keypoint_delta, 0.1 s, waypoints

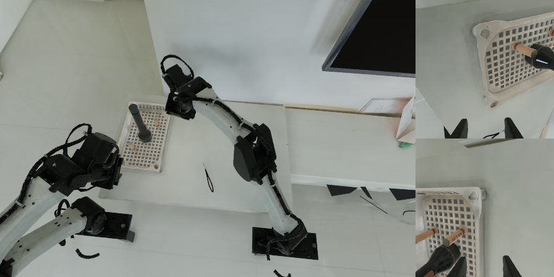R -98 775 509, -31 90 30, 93 35 -10, 35. L -262 755 281, 17 90 39, 19 -42 89, 36. Camera 875, 2 89 46, 100 -2 0

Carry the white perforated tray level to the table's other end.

R505478498493495504501500505 L502496497505502497500503489
